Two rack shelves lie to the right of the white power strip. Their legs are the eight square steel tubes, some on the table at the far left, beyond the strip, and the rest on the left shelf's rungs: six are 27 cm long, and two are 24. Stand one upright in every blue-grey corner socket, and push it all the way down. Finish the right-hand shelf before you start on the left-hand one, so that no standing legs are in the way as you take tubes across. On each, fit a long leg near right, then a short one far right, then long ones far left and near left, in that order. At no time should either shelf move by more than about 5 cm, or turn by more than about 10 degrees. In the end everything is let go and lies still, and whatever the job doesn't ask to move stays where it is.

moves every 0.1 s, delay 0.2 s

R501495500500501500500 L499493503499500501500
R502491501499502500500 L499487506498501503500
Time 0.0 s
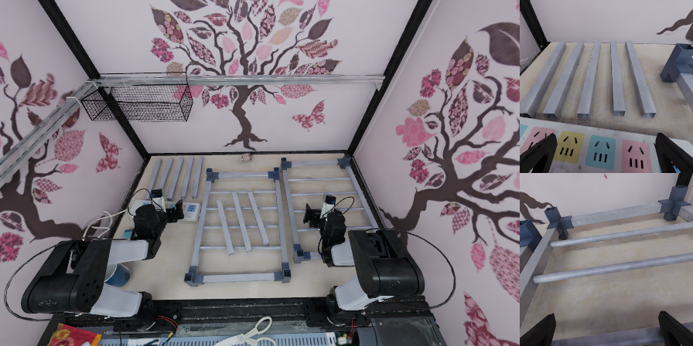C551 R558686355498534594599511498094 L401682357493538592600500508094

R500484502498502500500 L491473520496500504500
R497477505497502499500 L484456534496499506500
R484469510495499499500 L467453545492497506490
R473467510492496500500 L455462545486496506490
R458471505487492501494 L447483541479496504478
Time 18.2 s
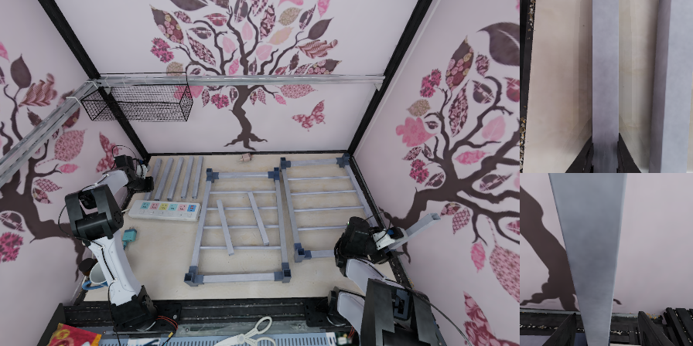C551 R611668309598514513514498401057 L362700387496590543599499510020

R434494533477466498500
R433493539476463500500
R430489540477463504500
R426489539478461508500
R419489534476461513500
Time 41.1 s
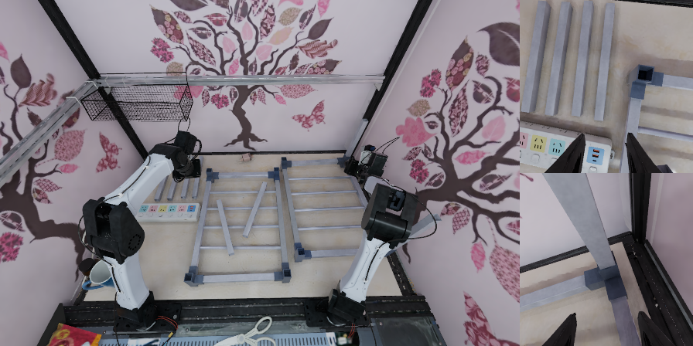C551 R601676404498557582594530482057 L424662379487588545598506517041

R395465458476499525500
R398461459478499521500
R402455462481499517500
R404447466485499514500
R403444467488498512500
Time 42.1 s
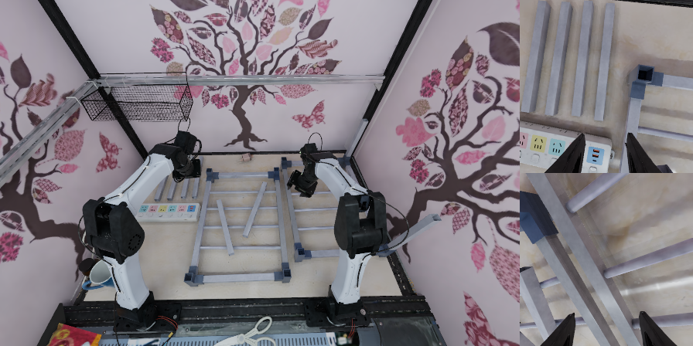C551 R526677363475596513588528462061 L424662379487588545598506517041

R407474459493495501500
R419485464495497498500
R431490469498499496500
R453496481499501497500
R469500491500503499500
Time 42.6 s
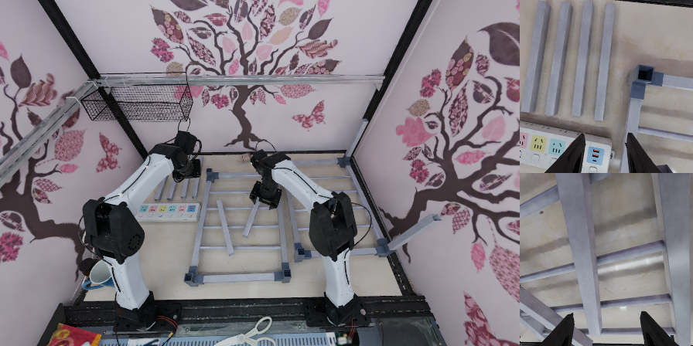C551 R494676344486599495595512471061 L424662379487588545598506517041

R479494501502504503500
R484485507505504506500
R482476509507503509500
R481474510507503511500
R480474510507503511500
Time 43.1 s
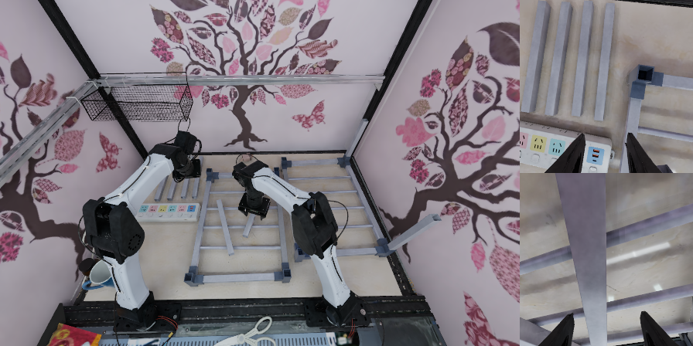C551 R491683339497599490596500471061 L424662379487588545598506517041

R480474509507502511500
R481476508506502511500
R486480506505501509500
R490484503504500507500
R493486502503500505500
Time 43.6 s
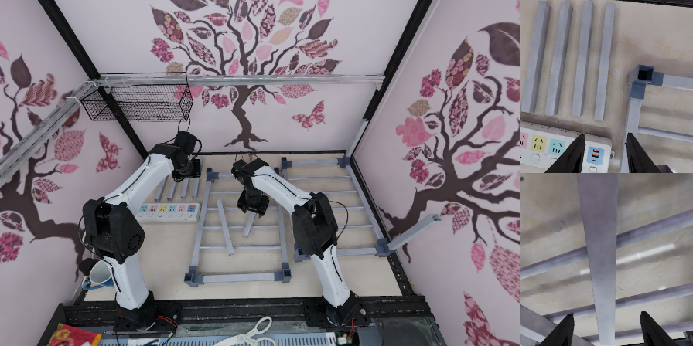C551 R489680341492599493595505468061 L424662379487588545598506517041

R496491501502499503500
R497496500
hold
R500502499
R500502499
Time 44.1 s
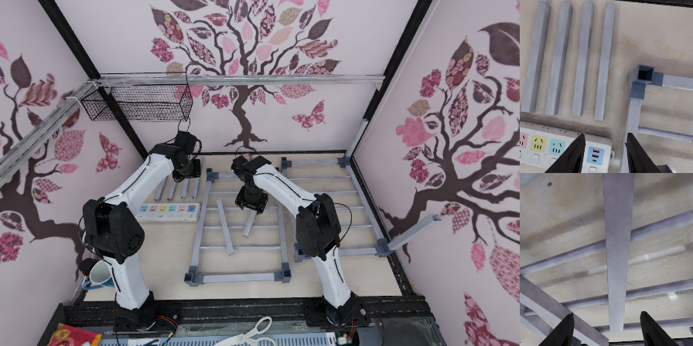C551 R487676342487599496594511469061 L424662379487588545598506517041

R501502499
R501502499
R501502500
R501502500
R501502500
R501502500
hold
R504513499498498497500
R506523498495497495500
R507533497493497494500
R507542496491498492500
R508547495489499491500
R509546494490500491500
R508534495492500494500
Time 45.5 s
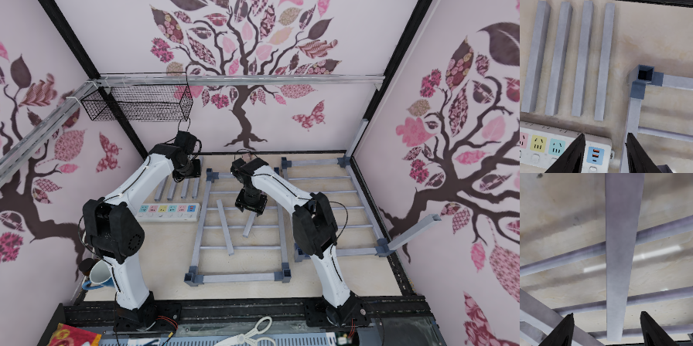C551 R487683342491599491596506471061 L424662379487588545598506517041

R507522496495500496500
R506511497497500498460
R506505497498500498460
R506505497498501498460
R506505497498501498477
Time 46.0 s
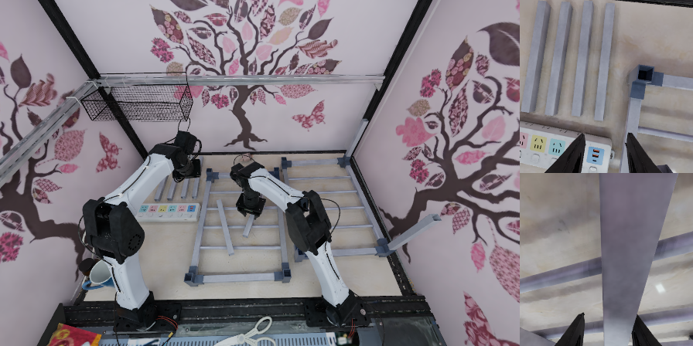C551 R487688342494599488596503472023 L424662379487588545598506517041

R506505497498501498481
R506505497498501498481
R506505497498501498481
R506505497
R505505497
R504505496
R504505496
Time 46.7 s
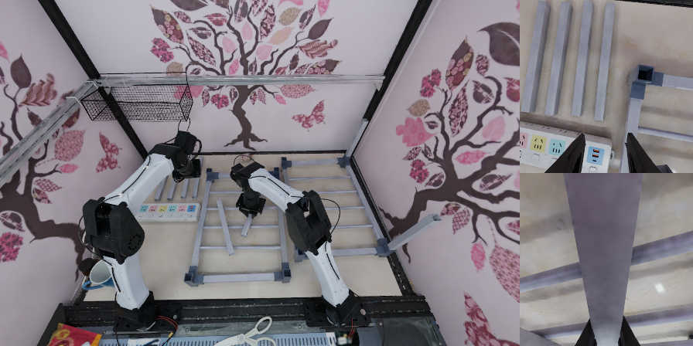C551 R487688341494599488596503472020 L424662379487588545598506517041

R503505497
R503504497
R503504497
R503504498
R503504498
R503504498
R503504498
R503504498
R503504498
R503504498
R502504498
R502504498
R502504498
R502504498
R502503498
R499489501501497502490 L494492502498502500500
R496475505504495506490 L488484504497505500500
R496457519512490512490 L471486511493507500500
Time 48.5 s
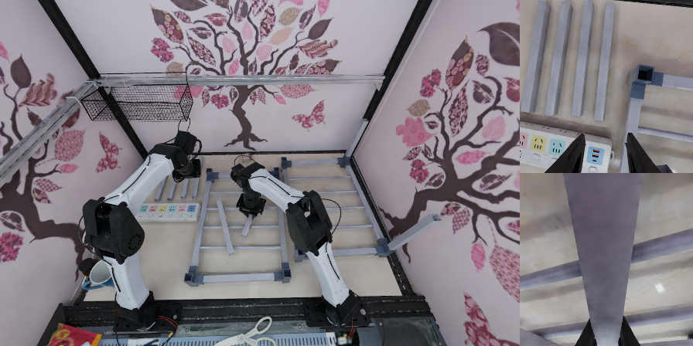C551 R488688341494599488596503472020 L424662379487588545598506517041

R494441537522488520490 L453494516489508501500
R506423564535487523490 L433524517482508500506
R517407586546487525490 L424549513476508499506
R528404599555486520490 L434572503473509496506
R533409605559486514490 L448581496473509493500
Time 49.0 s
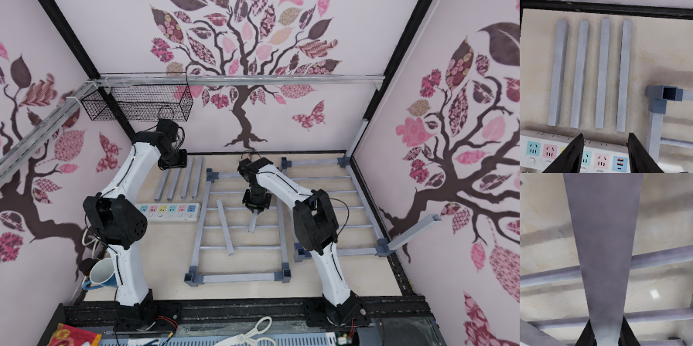C551 R495679350487599498598513482020 L403661388488592538599507513047

R537419605561486504490 L475572487477509492500
R538421607563486498490 L492556487482507493500
R541415607566487492490 L504530489489506495500
R545403608570488488490 L507511494495504496500
R548397602569491483490 L505501497498503497500
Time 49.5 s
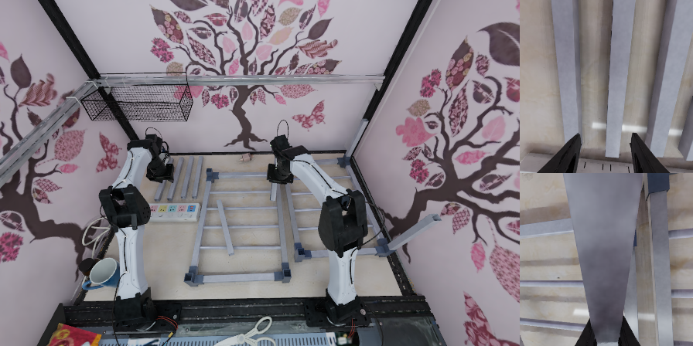C551 R516670381483590541598518502020 L387689387496599511600504507049

R549394596568493480490 L504499498499502498500
R543407580558495481490 L504499498
R537424567549497483490 L504499498
R523444551537498488490 L503499498
R512461540528498493490 L502499498
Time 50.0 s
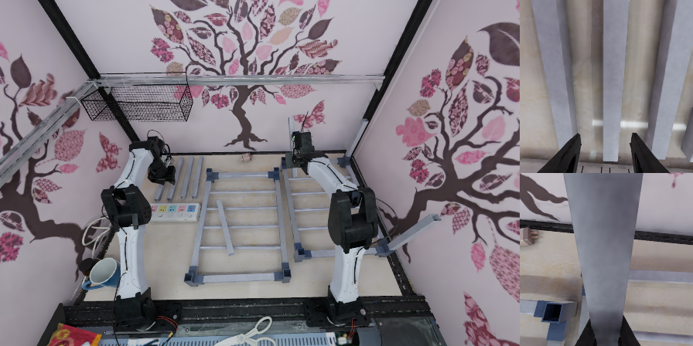C551 R538663407496565576599491513020 L388689387497599511600502506049

R502457530524498497490 L502500498
R498445526524498500490 L501501498
R494434524525499501490
R494431524526499502490
R495432523525499503490
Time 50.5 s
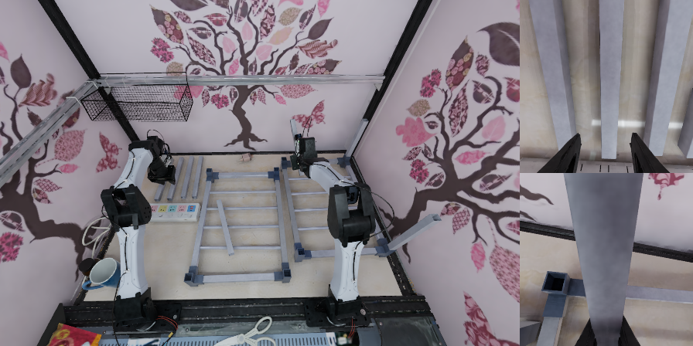C551 R542671411500563578597483515020 L389689386498599511600501505049

R495433522524499503490
R495436520522499503490
R495440518521499503490
R496443516519499503490
R497449514517500502490
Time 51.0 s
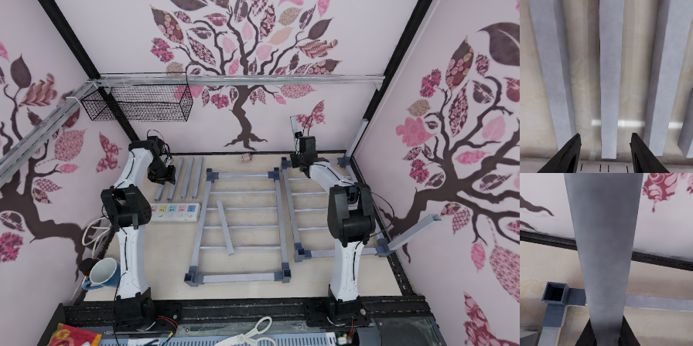C551 R542667414499558582597482513020 L389689386498599511600501505049

R497460511513500502490
R498477507508500501490
R500496503503500501490
R500507501
R500510500
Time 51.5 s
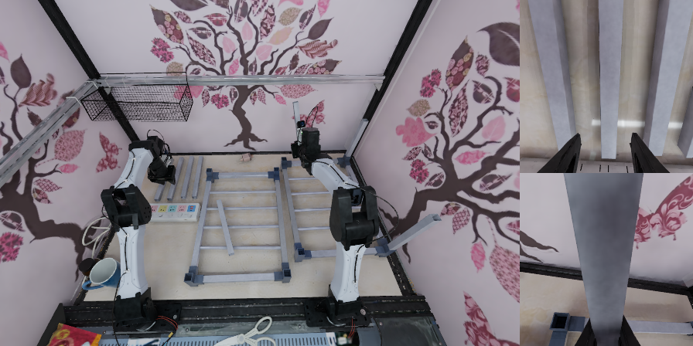C551 R541652418498543590598482511020 L389689386498599511600501505049

R500511499
R500511499
R500511499
R500511499
R500511499
